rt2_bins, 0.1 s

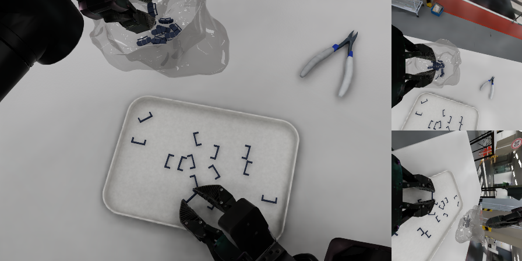R 365 63 23, 61 61 -50, 71 -71 0, 24. L 651 137 143, 33 -30 -89, -94 -19 -28, 27. Camera 152 -6 852, 37 8 -92, 3 -100 -7

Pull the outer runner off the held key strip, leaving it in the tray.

0 128 128 127 128 128 128 221 130 129 126 128 128 130 211
